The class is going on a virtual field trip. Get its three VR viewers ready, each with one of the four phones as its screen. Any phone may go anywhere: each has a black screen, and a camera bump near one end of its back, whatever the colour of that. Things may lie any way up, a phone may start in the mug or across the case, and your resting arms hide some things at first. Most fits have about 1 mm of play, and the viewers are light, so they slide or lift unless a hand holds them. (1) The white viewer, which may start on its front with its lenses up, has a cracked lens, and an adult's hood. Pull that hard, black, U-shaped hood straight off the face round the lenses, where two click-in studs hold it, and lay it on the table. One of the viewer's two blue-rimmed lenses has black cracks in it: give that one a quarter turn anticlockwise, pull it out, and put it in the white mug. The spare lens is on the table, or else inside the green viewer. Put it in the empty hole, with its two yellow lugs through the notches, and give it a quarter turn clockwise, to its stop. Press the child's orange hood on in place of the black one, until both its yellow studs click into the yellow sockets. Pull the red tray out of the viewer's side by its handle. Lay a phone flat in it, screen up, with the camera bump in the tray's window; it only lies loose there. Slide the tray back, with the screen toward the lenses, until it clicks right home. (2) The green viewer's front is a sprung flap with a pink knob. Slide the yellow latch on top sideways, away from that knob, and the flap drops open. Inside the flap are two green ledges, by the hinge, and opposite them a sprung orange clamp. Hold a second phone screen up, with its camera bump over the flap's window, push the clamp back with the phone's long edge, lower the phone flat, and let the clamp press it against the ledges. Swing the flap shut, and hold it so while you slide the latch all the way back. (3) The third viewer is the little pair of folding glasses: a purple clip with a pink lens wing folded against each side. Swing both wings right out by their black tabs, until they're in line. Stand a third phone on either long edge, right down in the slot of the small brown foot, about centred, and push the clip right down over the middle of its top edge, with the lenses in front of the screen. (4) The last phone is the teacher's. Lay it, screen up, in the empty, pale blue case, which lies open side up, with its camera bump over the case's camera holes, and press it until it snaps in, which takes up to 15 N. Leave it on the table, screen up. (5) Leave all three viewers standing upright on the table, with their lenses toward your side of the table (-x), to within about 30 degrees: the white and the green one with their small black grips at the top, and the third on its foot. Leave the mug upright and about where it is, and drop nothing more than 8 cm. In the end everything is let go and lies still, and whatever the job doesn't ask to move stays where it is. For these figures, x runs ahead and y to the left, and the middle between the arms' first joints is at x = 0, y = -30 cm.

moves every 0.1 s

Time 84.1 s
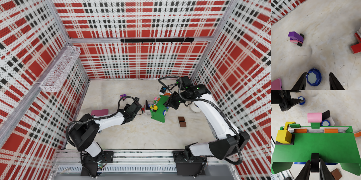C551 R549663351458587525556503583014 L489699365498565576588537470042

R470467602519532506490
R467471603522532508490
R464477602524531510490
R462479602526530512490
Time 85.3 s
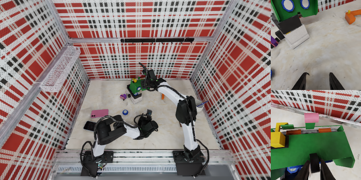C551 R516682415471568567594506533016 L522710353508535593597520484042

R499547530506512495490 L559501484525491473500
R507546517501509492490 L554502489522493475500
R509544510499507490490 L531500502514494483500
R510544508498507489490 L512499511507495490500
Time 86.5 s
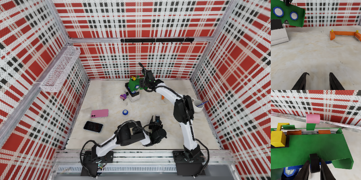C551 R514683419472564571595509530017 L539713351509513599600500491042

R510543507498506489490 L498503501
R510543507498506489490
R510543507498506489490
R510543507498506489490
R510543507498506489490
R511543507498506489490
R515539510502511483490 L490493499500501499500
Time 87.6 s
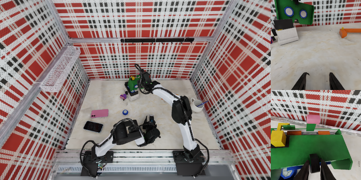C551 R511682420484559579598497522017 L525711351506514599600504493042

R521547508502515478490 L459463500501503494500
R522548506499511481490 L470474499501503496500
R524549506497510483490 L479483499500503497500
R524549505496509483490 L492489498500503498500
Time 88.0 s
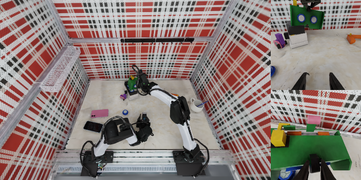C551 R510681420489556582598493518017 L514705352506513599600502494042

R524549505496509483490 L498492498500504498500
R524549505495508483490 L502491498500504497500
R524550505495508483490 L501491498500503497500
R524549505495508483490 L501492498500503497500
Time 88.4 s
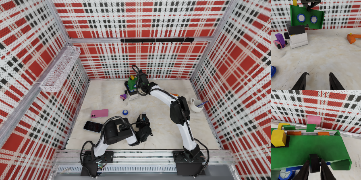C551 R510681420489556582598493518017 L514705352506514599600502493042

R524549505495508483490 L500492498500503497500
R524549505495508483490 L501493498500502498500
R524550505495508484490 L501495499
R524549505495508484490 L501498500
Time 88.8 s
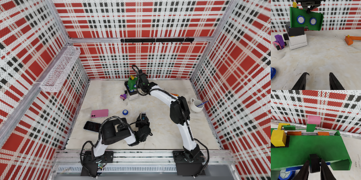C551 R510681420489556582598493518017 L514703351508513599600500491042

R524549505495508484490
R524550505495508484490
R524550505495508483490
R524550505495508484490
R525546506500509482490
R525543507505509480490
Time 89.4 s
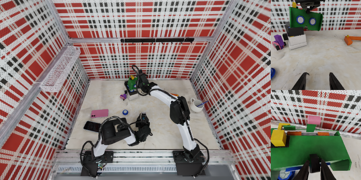C551 R510681421490554584598492517018 L514703351509513599600500491042

R525546505504508479490
R524548502501507479490
R524548500497507480490
R524548499495507481490
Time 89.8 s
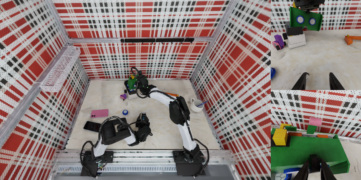C551 R510682422492547588598489515018 L514703351509513599600501491042

R524548499494507481490
R525548499493507482490
R525548499493507482490
R525548499493507482490
R524548499493506482490
R524548499493507482490
R518538499494505487490
R511527500495503491490
R507518499496501494490
R503510497496500497490
R502501497496500499490
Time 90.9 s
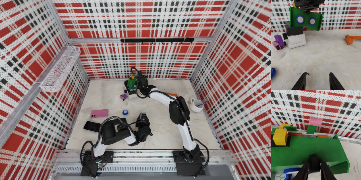C551 R510682422492547588598489514018 L514703351509514599600501491042

R501492497497500501490
R502483497497500501490
R504474498498500502490
R502466498499500503490
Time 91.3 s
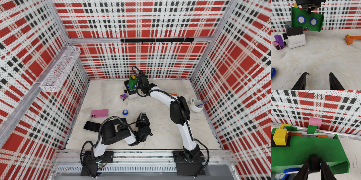C551 R512682421493553585599491514018 L514703351509514599600501491042

R501458499502500505490
R499449500504500506490
R498442501506500508490
R496439503509500509490
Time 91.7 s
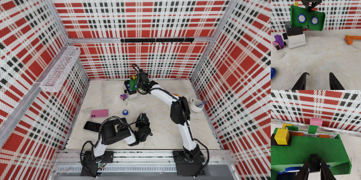C551 R512679419493559580599492515017 L514703351509514599600501491042

R494437507512501510490
R494439509514501510490
R494440510515501510490
R495442512516502510490
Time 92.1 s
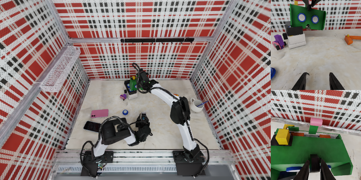C551 R512678418492561579598492516017 L514703351509514599600501491042

R495442512516502510490
R495442512516502510490
R495443512516502510490
R495444512516502510490
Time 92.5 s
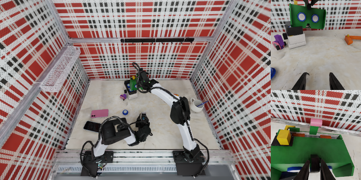C551 R512677418491560580598493516016 L514703351509514599600501491042

R496448511515502509490
R497453510514502509490
R498458509513502508490
R498463508512502507490
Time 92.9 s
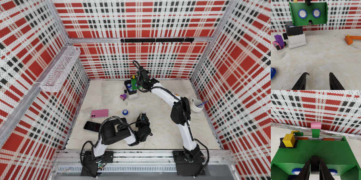C551 R511671419490556582599495516014 L514703351509514599600501491042

R498469507510502506490
R497476507508502505490
R497485505506501504490
R498493504503501502490
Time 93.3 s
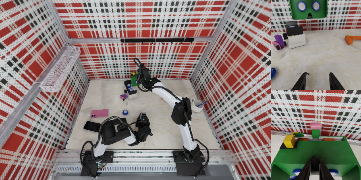C551 R511664421489549586599498514014 L514703351509514599600501491042

R498499501
R499503500
R498503499
R498503500
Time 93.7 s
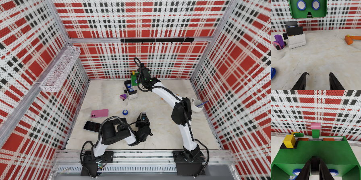C551 R511664421489548587599498514014 L514703351509514599600501491042

R499503500
R500504500
R500506500
R500507500
R501507500
R507506504499498499490
R513504508500497500490
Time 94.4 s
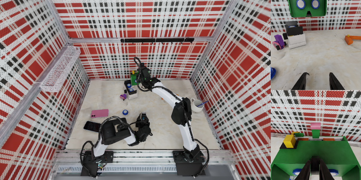C551 R511663421489548587599499514014 L514703351509514599600501491042

R525503512500496500490
R535502516501496500490
R543501519502498500490
R543497520504498501490
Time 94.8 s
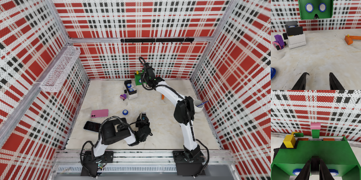C551 R522667426490550586599498513014 L514703351509514599600501491042

R532507518505498502490
R521519516505496503490
R510531512504496503490
R504538510503495502490
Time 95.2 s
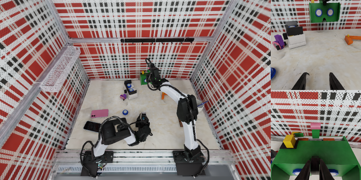C551 R532674431493548587600498509014 L514703351509514599600501491042

R501541509503495502490
R501544510502495502490
R502541508501496501490
R504541507499497500490
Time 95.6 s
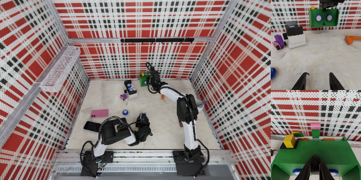C551 R533680432491546589599499511014 L514703351509514599600501491042

R503537506498497499490
R501534504497497499490
R499531503497497499490
R499530502497497499490
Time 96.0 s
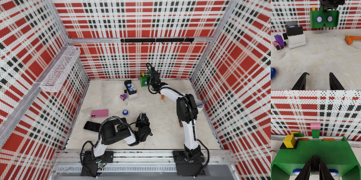C551 R534681432491545589599499510014 L514703351509514599600501491042

R499530502497497499490
R499531502497497499490
R500529501496497499490
R501522500496498499490
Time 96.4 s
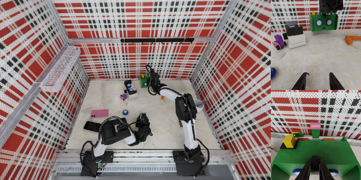C551 R533688433490547588599499512014 L514703351509514599600501491042

R501510500
hold
R499493500
R499493500
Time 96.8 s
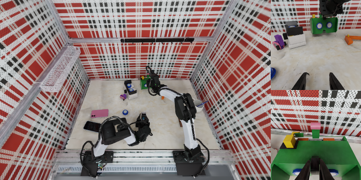C551 R534690433489549587599499513014 L514703351509514599600501491042

R499493500
R500493500
R499496501
R499499501502500501490
hold
R499502501
R499507500
R500509499
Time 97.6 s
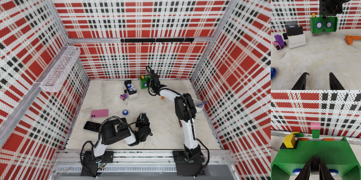C551 R533690433489547588599499513014 L514703351509514599600501491042

R499512498
R499514498
R498513499
R498512497500500500490
